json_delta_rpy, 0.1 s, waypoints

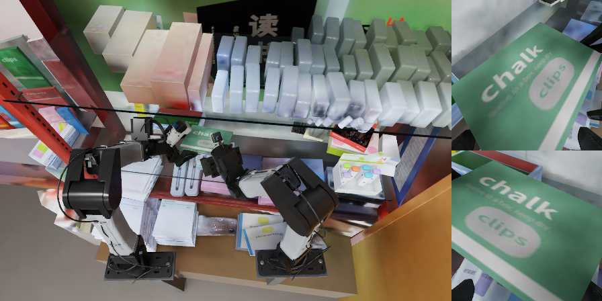R 355 -8 73, 78 30 -54, 35 -94 0, 92. L 392 92 88, 38 -76 -52, -89 -45 0, 92. Camera -133 -47 877, 53 1 -85, -2 -100 -2

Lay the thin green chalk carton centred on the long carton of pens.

{"right": {"position": {"x": 29.1, "y": 64.5, "z": 30.9}, "rotation": {"roll": 4.4, "pitch": -2.8, "yaw": 8.2}}, "left": {"position": {"x": 11.7, "y": 1.9, "z": 9.9}, "rotation": {"roll": -3.6, "pitch": -1.3, "yaw": -7.3}}}
